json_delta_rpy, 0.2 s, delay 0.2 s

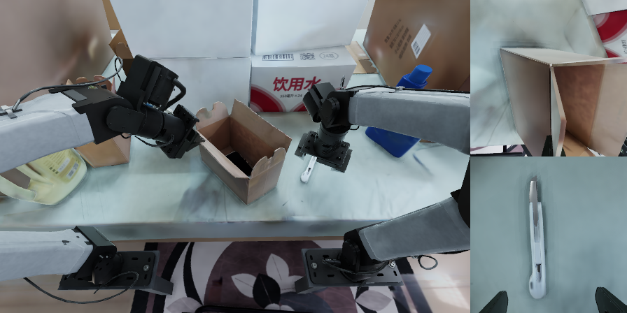R 258 -252 66, 17 -15 -97, -50 -86 5, 80. L 258 70 169, 41 -47 -78, 51 -58 63, 2. Camera -87 -17 557, 60 0 -80, -1 -100 -1

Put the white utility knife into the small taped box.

{"right": {"position": {"x": 0.4, "y": -1.1, "z": 0.3}, "rotation": {"roll": 0.2, "pitch": -0.3, "yaw": -0.2}, "grip": 0.88}, "left": {"grip": 0.00}}
